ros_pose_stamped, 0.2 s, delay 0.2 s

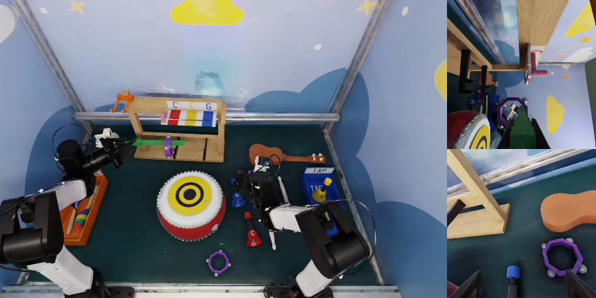R 397 -165 103, 89 17 -43, 3 -95 -31, 87. L 427 235 251, 60 -80 0, 0 0 100, 18. Camera -130 -60 893, 64 -1 -77, 0 -100 1
right_pose: {position: {x: 0.3972, y: -0.1646, z: 0.1029}, orientation: {x: -0.841, y: 0.069, z: -0.517, w: 0.143}}
right_gripper: {position: 0.0869}
left_pose: {position: {x: 0.4275, y: 0.2355, z: 0.2507}, orientation: {x: 0.670, y: 0.224, z: 0.227, w: 0.670}}
left_gripper: {position: 0.0178}

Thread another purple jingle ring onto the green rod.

right_pose: {position: {x: 0.3966, y: -0.2021, z: 0.0657}, orientation: {x: -0.859, y: -0.002, z: -0.508, w: 0.067}}
right_gripper: {position: 0.0859}
left_pose: {position: {x: 0.4275, y: 0.2355, z: 0.2505}, orientation: {x: 0.670, y: 0.224, z: 0.226, w: 0.670}}
left_gripper: {position: 0.0000}
